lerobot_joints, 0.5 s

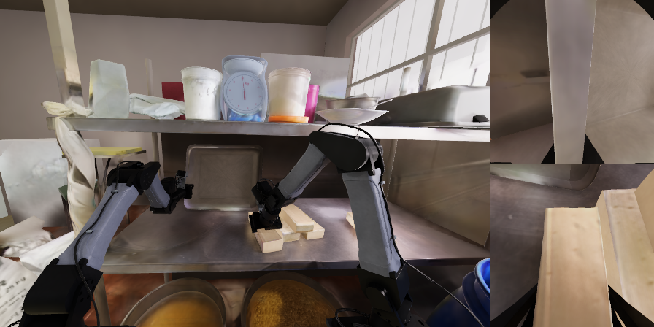R joints 33 107 54 0 17 17, 386 -114 28, 63 6 -77, 15 -99 4, 76. L joints -1 145 88 62 18 -2, 653 250 120, 94 -33 6, -33 -94 0, 5. Camera -249 -4 424, 98 -5 -19, -5 -100 2
{"right_j1.pos": 33.0, "right_j2.pos": 107.0, "right_j3.pos": 53.9, "right_j4.pos": 0.3, "right_j5.pos": 17.2, "right_j6.pos": 17.5, "right_grip.pos": 82, "left_j1.pos": -0.7, "left_j2.pos": 145.3, "left_j3.pos": 88.4, "left_j4.pos": 61.7, "left_j5.pos": 18.0, "left_j6.pos": -1.9, "left_grip.pos": 6}

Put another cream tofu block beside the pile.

{"right_j1.pos": 32.5, "right_j2.pos": 106.5, "right_j3.pos": 56.5, "right_j4.pos": 2.2, "right_j5.pos": 15.2, "right_j6.pos": 15.5, "right_grip.pos": 80, "left_j1.pos": -0.7, "left_j2.pos": 145.1, "left_j3.pos": 88.2, "left_j4.pos": 63.6, "left_j5.pos": 17.9, "left_j6.pos": -2.1, "left_grip.pos": 0}
